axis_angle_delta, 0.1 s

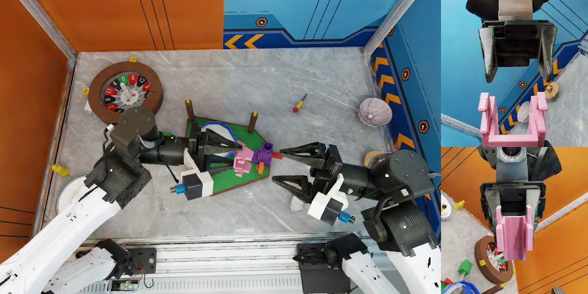R 172 -103 362, 24 97 -3, 58 -12 80, 58. L 196 -13 361, -9 -99 -7, -58 11 -81, 33. Camera 33 21 837, 36 -1 -93, -3 -100 0

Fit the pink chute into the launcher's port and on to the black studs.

right position: 1.4 -2.7 0.7; rotation: -0.98 -0.11 -0.17 3.2; gripper: 5.8
left position: 2.2 -2.1 0.1; rotation: -0.72 0.02 -0.69 4.2; gripper: 0.0
